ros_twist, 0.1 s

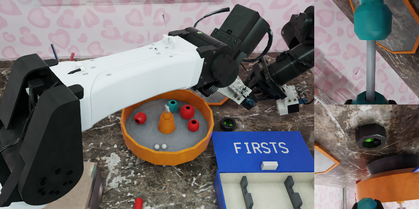R 415 -219 99, 5 68 -73, -98 19 11, 15. L 438 -125 171, 81 -11 -58, -38 66 -65, 34. Camera -56 19 543, 71 -4 -70, -6 -100 0

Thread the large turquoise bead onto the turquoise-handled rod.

right_twist: {linear: {x: 0.020, y: 0.010, z: 0.019}, angular: {x: 0.09, y: -0.07, z: -0.03}}
right_gripper: {position: 0.000}
left_twist: {linear: {x: -0.004, y: -0.017, z: -0.015}, angular: {x: 0.00, y: 0.00, z: 0.00}}
left_gripper: {position: 0.023}
